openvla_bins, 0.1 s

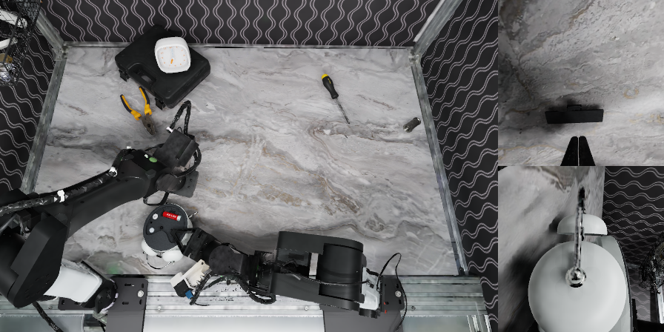R -165 172 795, -84 -30 44, -28 -45 -85, 53. L -171 42 857, 7 12 99, 96 26 -10, 4. Camera 852, 1 -37 -93

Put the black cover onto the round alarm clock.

128 128 128 128 128 128 36 128 128 128 128 128 128 10
